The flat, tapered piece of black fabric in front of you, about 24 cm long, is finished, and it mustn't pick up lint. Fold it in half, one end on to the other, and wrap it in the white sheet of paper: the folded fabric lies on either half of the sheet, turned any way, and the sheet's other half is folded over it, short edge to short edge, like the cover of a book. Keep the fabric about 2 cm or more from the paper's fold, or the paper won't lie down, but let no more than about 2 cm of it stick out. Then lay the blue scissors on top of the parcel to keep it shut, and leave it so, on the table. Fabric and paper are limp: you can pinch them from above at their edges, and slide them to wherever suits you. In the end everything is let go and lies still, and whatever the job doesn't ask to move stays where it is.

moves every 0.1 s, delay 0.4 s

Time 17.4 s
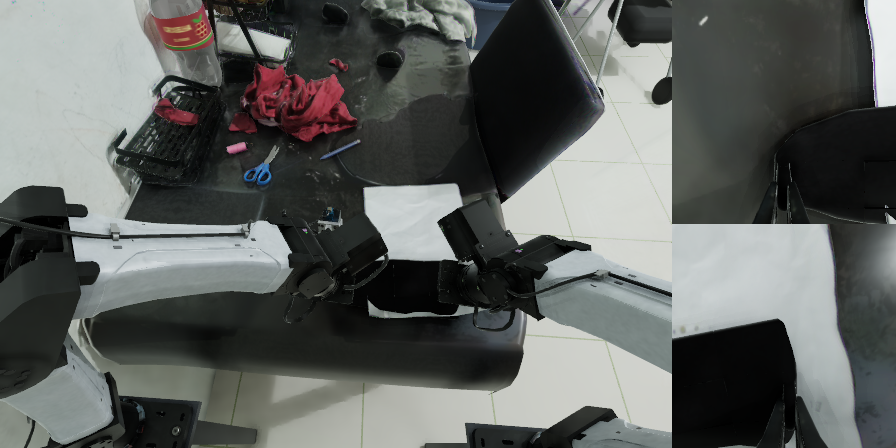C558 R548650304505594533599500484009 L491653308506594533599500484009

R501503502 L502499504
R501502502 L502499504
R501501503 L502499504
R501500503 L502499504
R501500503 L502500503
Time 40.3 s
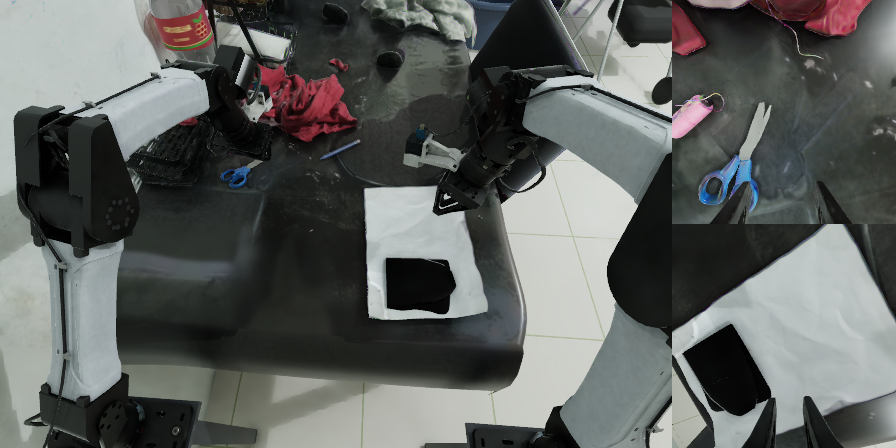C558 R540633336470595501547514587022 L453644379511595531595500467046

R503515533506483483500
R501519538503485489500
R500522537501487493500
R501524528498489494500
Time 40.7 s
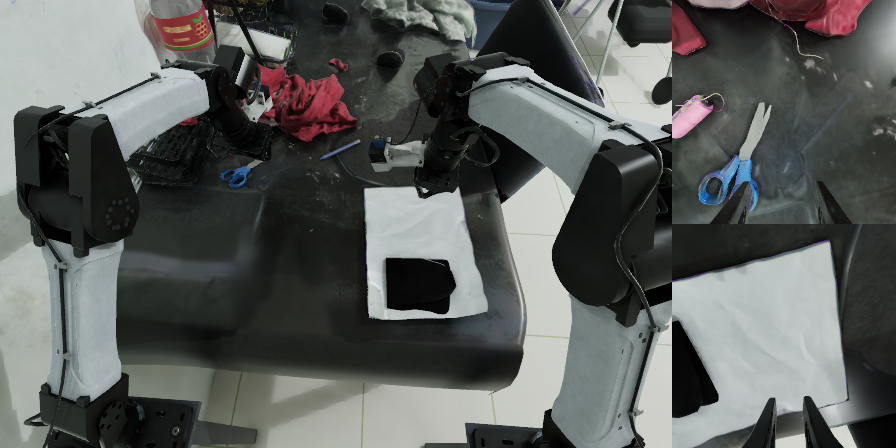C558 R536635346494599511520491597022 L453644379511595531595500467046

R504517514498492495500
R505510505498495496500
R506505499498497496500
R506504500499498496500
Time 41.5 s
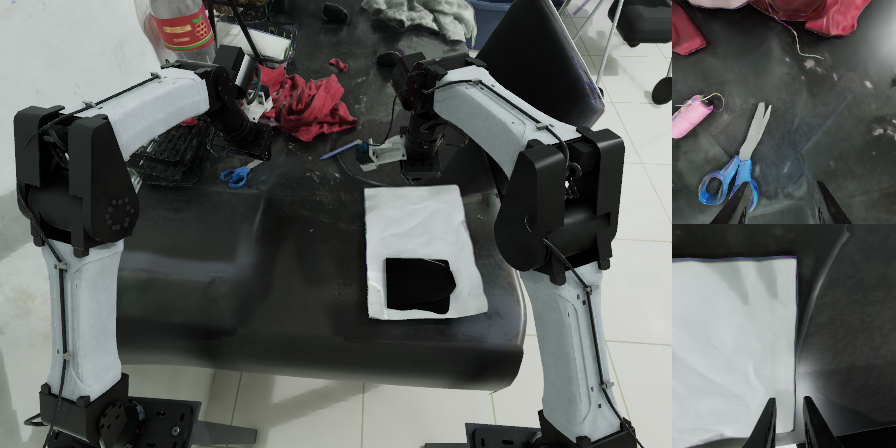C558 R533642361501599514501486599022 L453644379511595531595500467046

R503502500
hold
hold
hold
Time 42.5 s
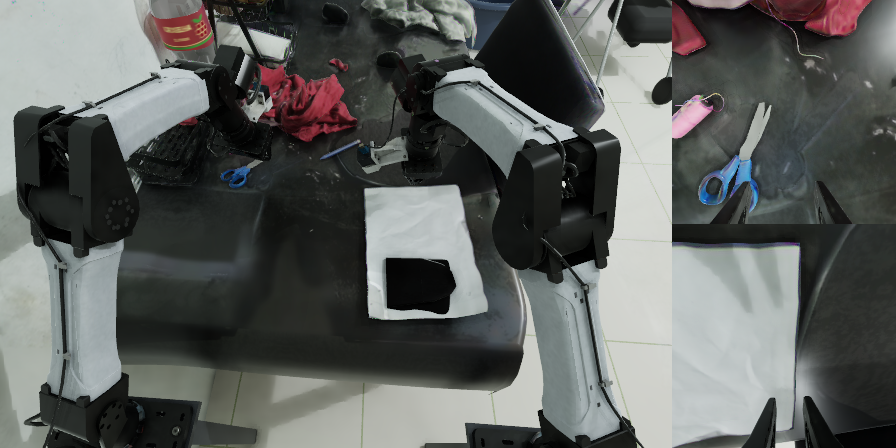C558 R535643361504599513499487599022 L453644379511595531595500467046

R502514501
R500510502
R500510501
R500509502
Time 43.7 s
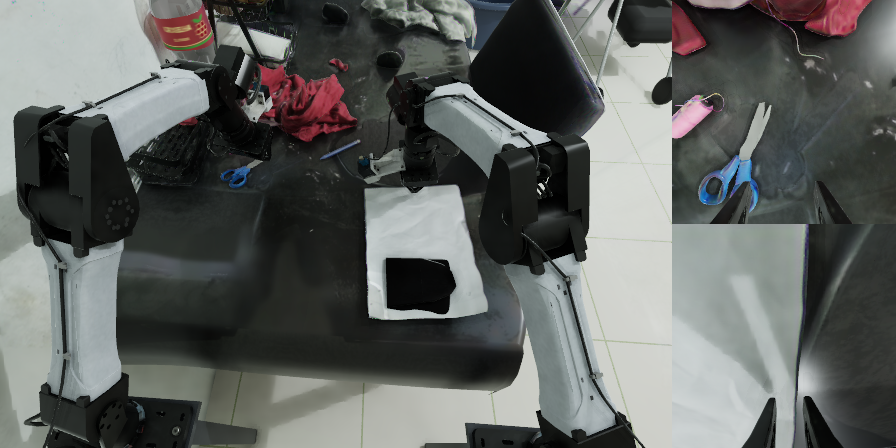C558 R537653363508599510499490599022 L453644379511595531595500467046

R500500500500500500478
R500500500500500500478
R500500500500500500492
R500500500500500500492
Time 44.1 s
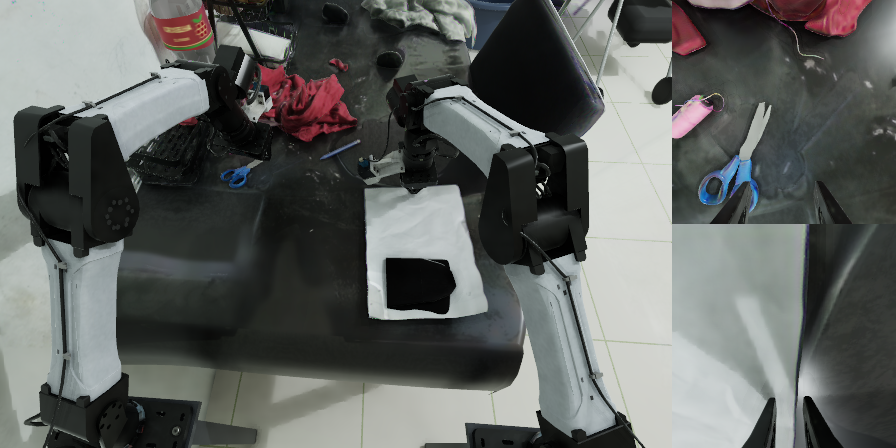C558 R537654363508599510499490599022 L453644379511595531595500467046

R500500500500500500492
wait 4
R500485496
R500470491
R500453485
R500436478
R500422472502501500492
R500413468504502500492
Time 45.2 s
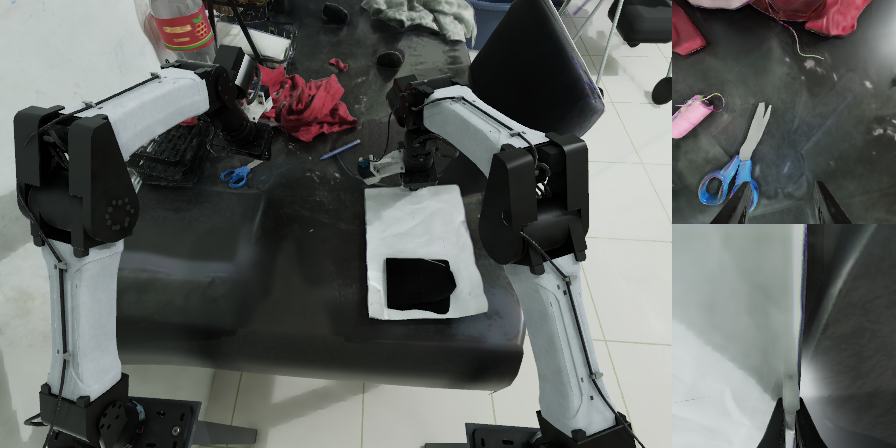C558 R537654363508599510499490599009 L453644379511595531595500467046

R499418459504501500492
R498431449
R499447440500502500492
R499456439501503500492
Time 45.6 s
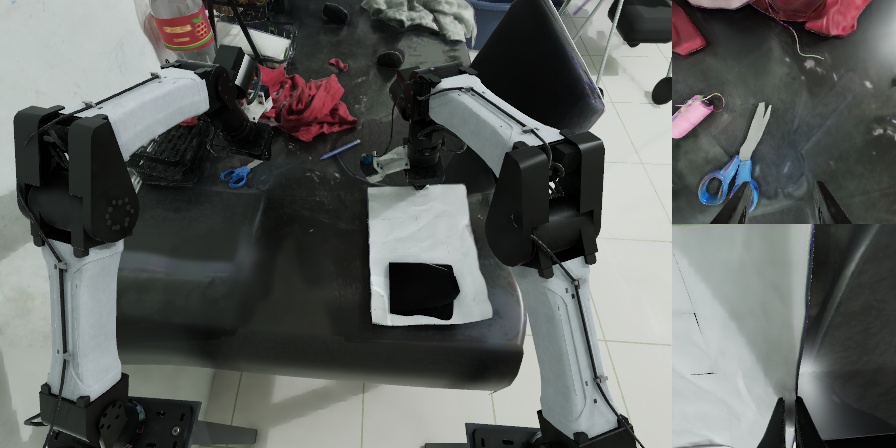C558 R538644358509599508499492600009 L453644379511595531595500467046

R500464437504503500492
R498468440508503501492
R498477444515504502492
R496484450520504503492
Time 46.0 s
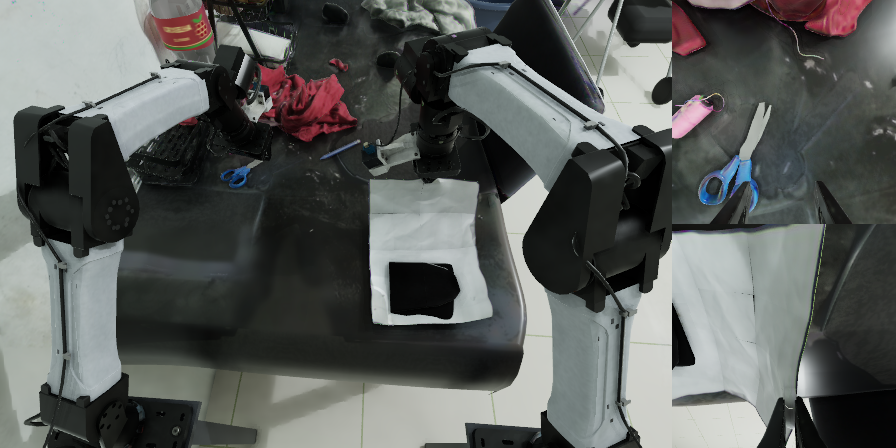C558 R538627345510599510498490599009 L453644379511595531595500467046

R496493456527504504492
R494498464532504505492
R494501475533505506492
R494503484531506506492
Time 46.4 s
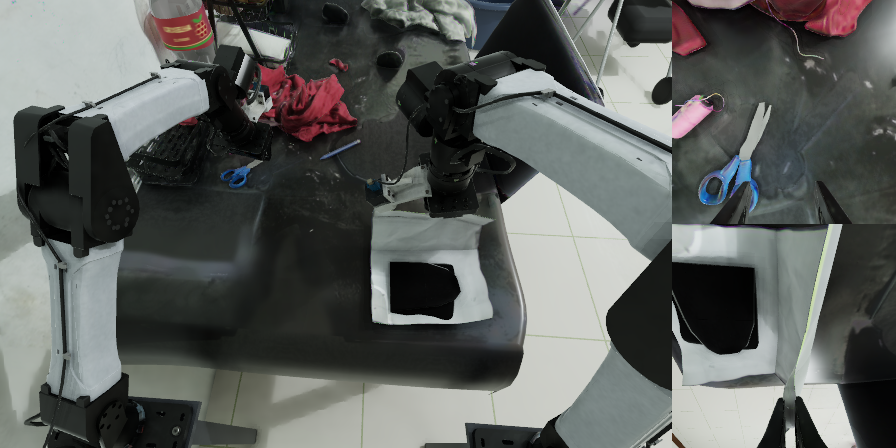C558 R538623323512599511496489599009 L453644379511595531595500467046

R494506490532506507492
R494509490533506507492
R494512488534506507492
R494514490535506508492
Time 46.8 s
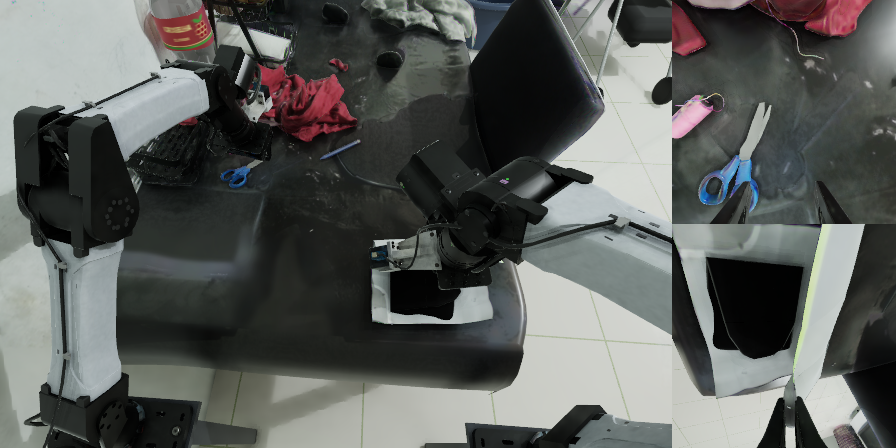C558 R539627305512593533493467594009 L453644379511595531595500467046

R494512495537506510492
R492506500541507513492
R490499505538507515492
R490496506534507515492
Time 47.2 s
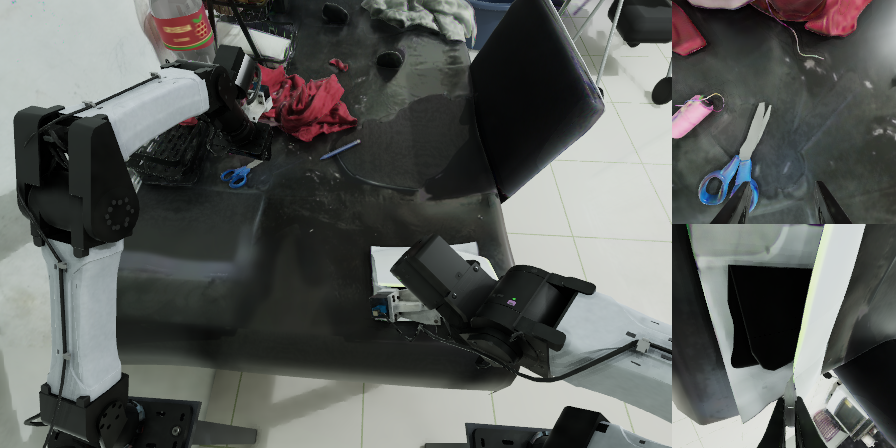C558 R539636297513582556490445583009 L453644379511595531595500467046

R490488509525507515492
R490484509518506515492
R490481509513505514492
R492484507509504512492
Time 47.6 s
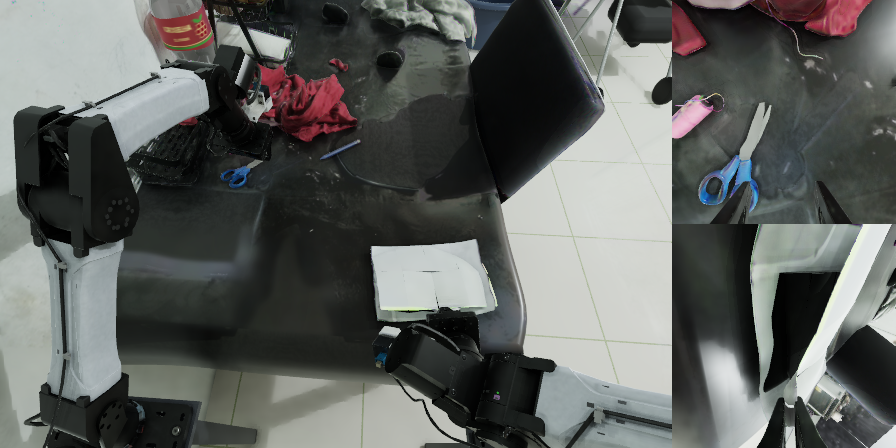C558 R540647292513562577486424563009 L453644379511595531595500467046

R493487505507503509492
R494488504506503508492
R495490503505502507492
R496492502503501505492
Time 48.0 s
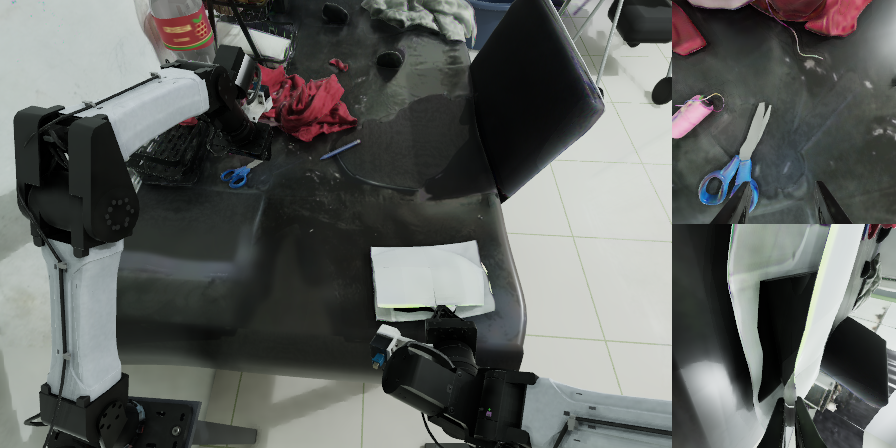C558 R539646293512552585492416553009 L453644379511595531595500467046

R497494501502501504492
R498497501
hold
hold
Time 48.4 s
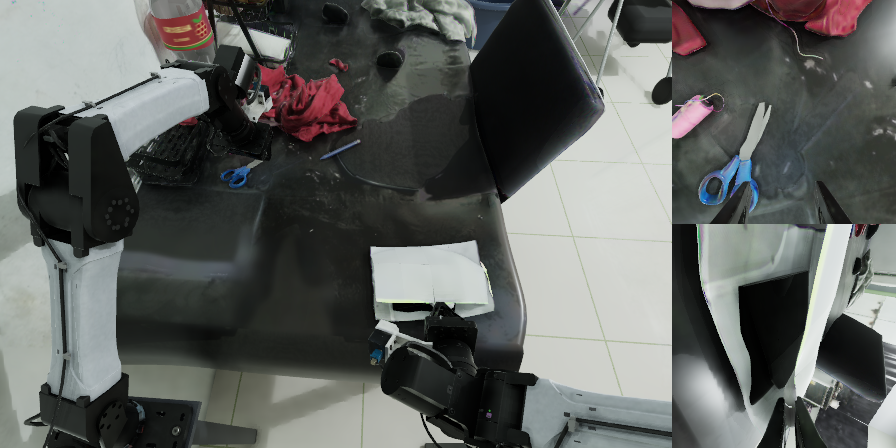C558 R538644294511549587497413549009 L453644379511595531595500467046

hold
R499500500500499500514
R499500500500499500514
R499500500500499500512
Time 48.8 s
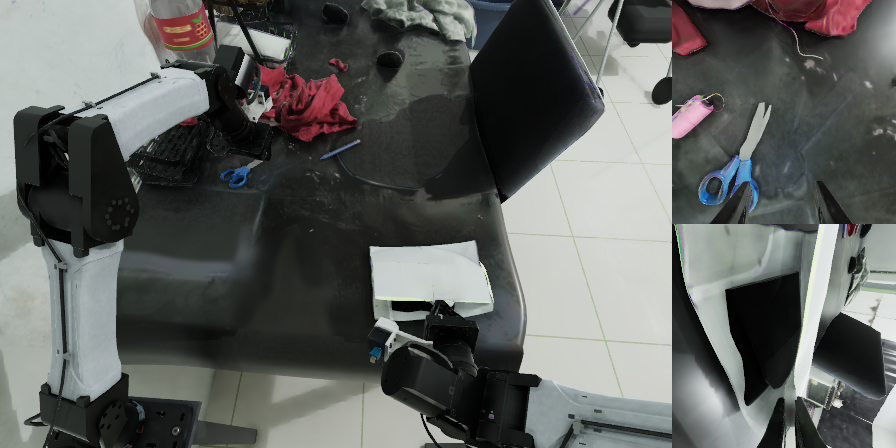C558 R538643294511547587500412548009 L453644379511595531595500467046

hold
hold
hold
R500492491
R499483483
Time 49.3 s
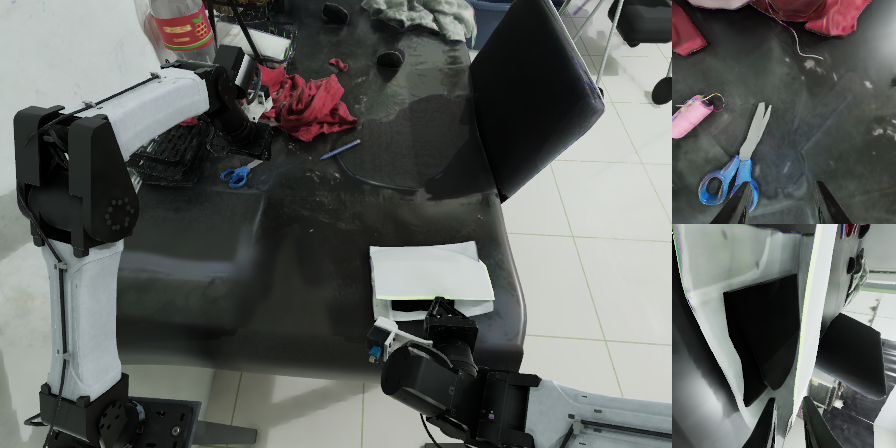C558 R537643294510547588501412547021 L453644379511595531595500467046

R503467485
R511456493499504498500
R532458502490511500500 L490504500500509500500
R548465506480515501500 L480507499500518500500
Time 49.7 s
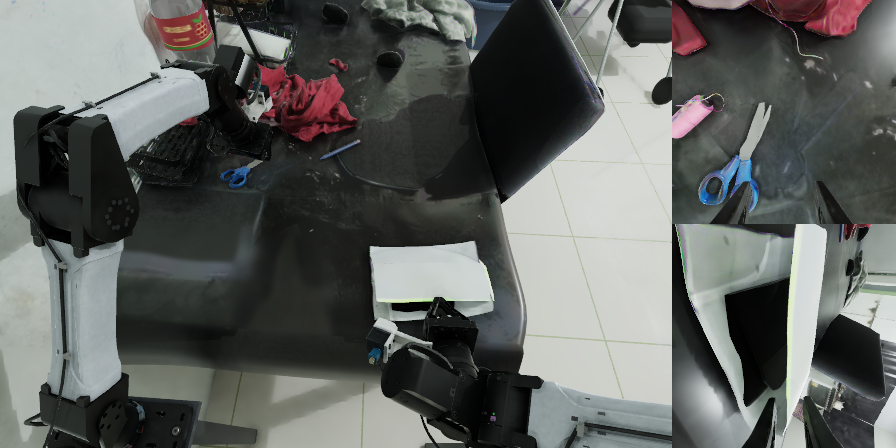C558 R536642293508547588500412547021 L453644379511595531595500467046

R563473508469518504500 L470511499500527500500
R565480505461515507500 L466514498500533500500
R562489500459512512500 L477517498500531500500
R555496496460508518500 L490521496500526499500
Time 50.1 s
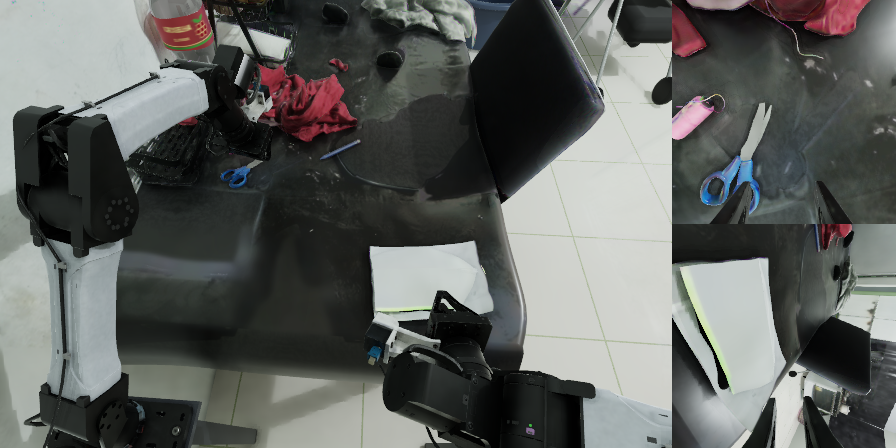C558 R537627293507548587510412547021 L452644379512595531593500465046

R548503493466507526500 L502529494498519499500
R542505494472507532500 L508537493497513499500
R537506498477507537500 L508540494497508498500
R534502502482509540500 L507543494496505498500
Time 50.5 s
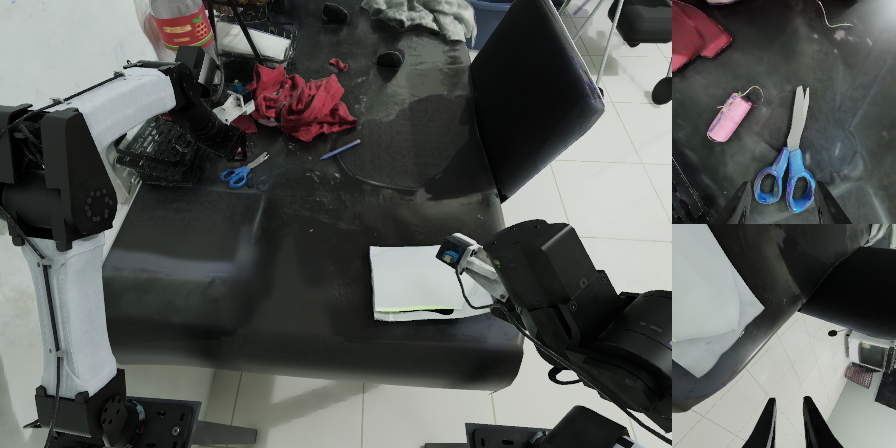C558 R563614300525569568540429558021 L439645381517594529583502445046

R530498506487509540500 L507538495496504498500
R526496506490510539500 L506533496496503499500
R513494503493507533500 L505531494495503499500
R503495502495505528500 L505532492494503499500
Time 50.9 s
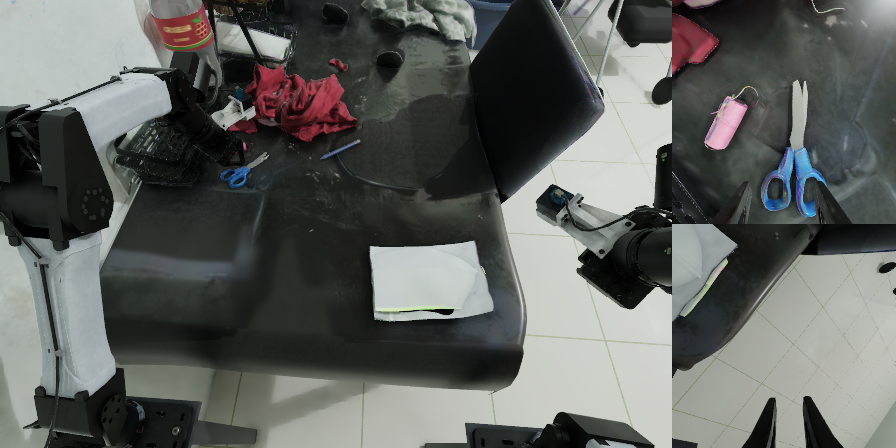C558 R588613300519589542571458557021 L439648381520594528577503436046

R489497498497501521500 L505532491493503499500
R483498497498499517500 L505532491493502499500
R482499496499498513500 L504529491494502499500
R485498497499498511500 L503518493496501499500
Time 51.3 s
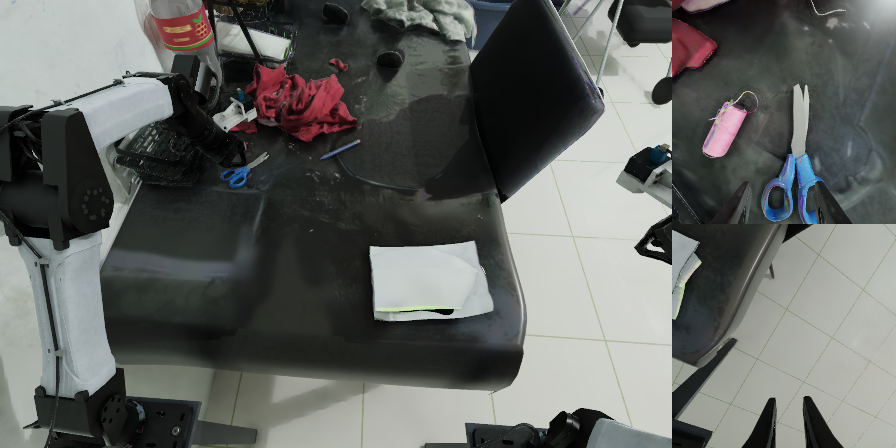C558 R604613303500595531588485545021 L439648382521593530576504436046

R487499498499499511500 L503507497
R487499499499499510500 L501505497
R489499499500499509500 L501501499
R490500499500499507500
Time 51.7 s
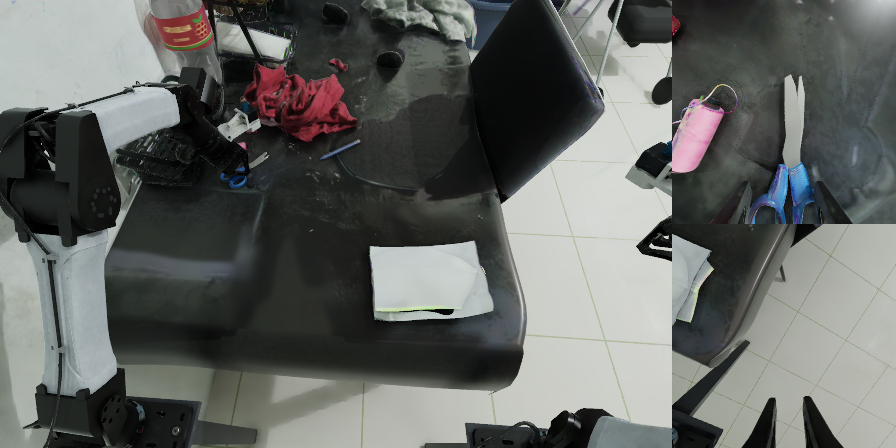C558 R604612303493595530589492545021 L440655380522594526576500435046

R494499499500499504500
R497499500
hold
hold
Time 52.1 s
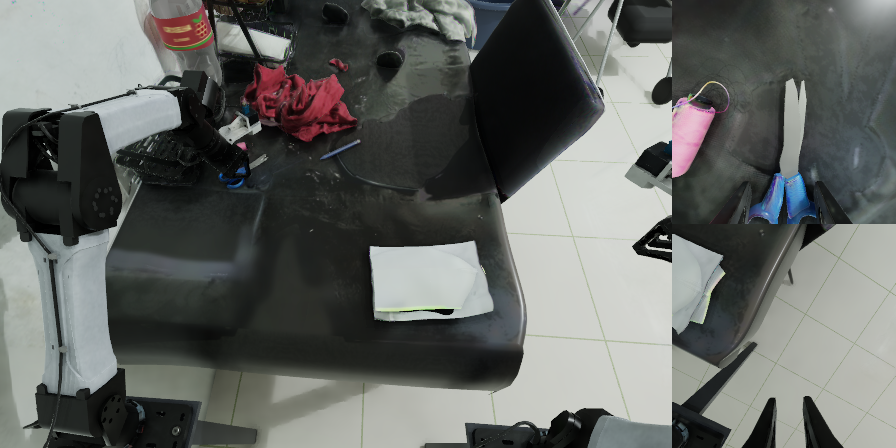C558 R602612303487595529589498545021 L440656380523594525575499434046

hold
hold
L501500499499500501460
L501500499499500501460
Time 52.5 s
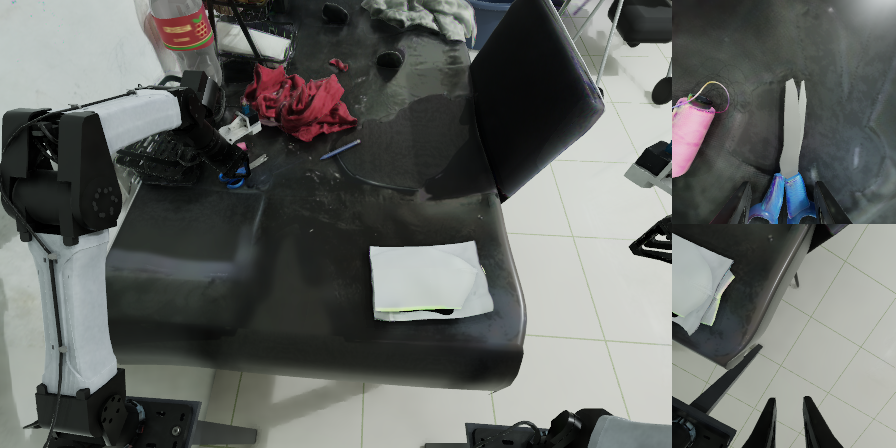C558 R600612303484594529589501546021 L440656380523594525575499434046

L500500499499500501472
L498500499500500500472
L498500499500500500472
L498500499
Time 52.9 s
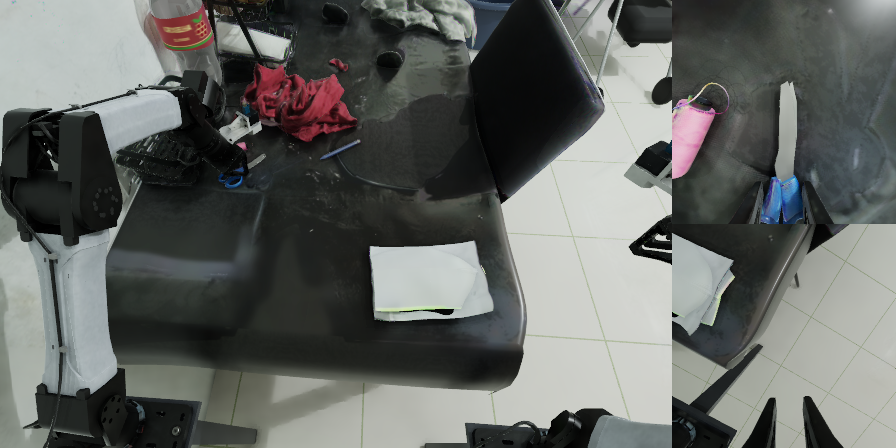C558 R600612303484594529589501546021 L440656380523594525575499434029

L498500499
L498500499
L498500499
L498500499
L498500499
hold
L503485496
L507469493
L516451486
L525433479
L541429472503506500490
L552432469506510499490
L559447462507513499490
